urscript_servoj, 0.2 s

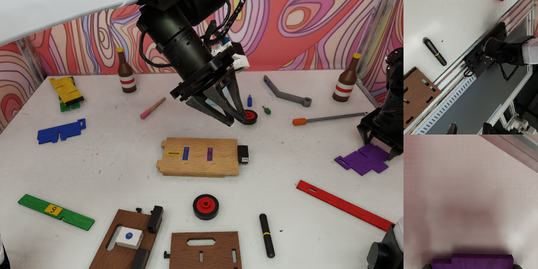R joints -21 107 67 -40 7 37, 333 -460 14, 11 -18 -98, -86 -51 0, 57. L joints -48 113 116 -79 41 -24, 196 -74 236, -37 -59 -72, -34 -64 69, 21. Camera -127 -34 495, 74 2 -68, 0 -100 -3
servoj([-0.3750, 1.8721, 1.1777, -0.6932, 0.1258, 0.6474]) # right
rq_move(103) # right
servoj([-0.8345, 1.9662, 2.0265, -1.3703, 0.7230, -0.4238]) # left
rq_move(200) # left

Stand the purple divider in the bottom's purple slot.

servoj([-0.3633, 1.7735, 1.2000, -0.8050, 0.0844, 0.6420]) # right
rq_move(210) # right
rq_move(199) # left
